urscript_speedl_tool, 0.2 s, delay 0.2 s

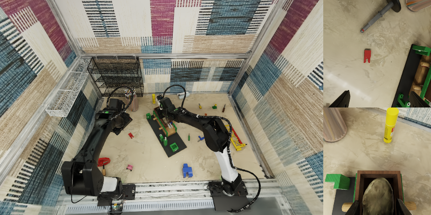R -10 782 598, -36 68 64, 87 0 49, 46. L -227 701 428, 3 92 39, 68 -30 67, 75. Camera 889, 0 78 63, 100 0 0

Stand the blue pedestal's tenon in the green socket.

speedl(in_tool([0.002, -0.001, -0.044, 0.00, 0.00, 0.00]), a=5) # right
rq_move(131) # right
speedl(in_tool([0.000, 0.000, 0.000, 0.00, 0.00, 0.00]), a=5) # left
rq_move(52) # left
